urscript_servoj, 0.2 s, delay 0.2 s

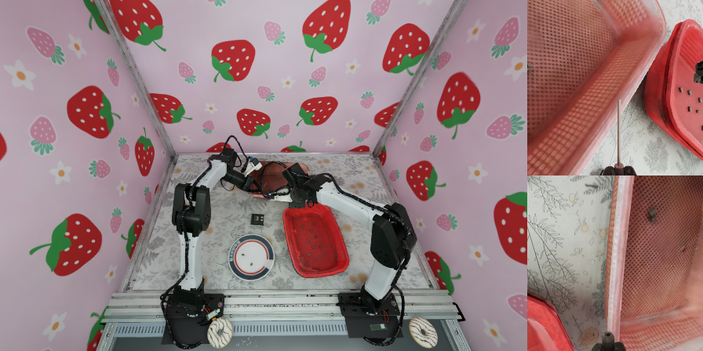R joints 38 104 84 -42 9 -58, 372 -50 127, 46 17 -87, 88 1 47, 6. L joints -12 127 106 -60 53 28, 419 81 119, -7 -80 -59, -66 -40 63, 4. Camera -124 63 878, 63 0 -77, -1 -100 0
servoj([0.6548, 1.8137, 1.4634, -0.7280, 0.1502, -1.0119]) # right
rq_move(240) # right
servoj([-0.2087, 2.2124, 1.8426, -1.0388, 0.9240, 0.4811]) # left
rq_move(243) # left

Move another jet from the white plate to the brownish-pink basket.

servoj([0.6276, 2.0915, 1.8238, -0.5958, 0.1742, -1.7118]) # right
rq_move(250) # right
rq_move(255) # left
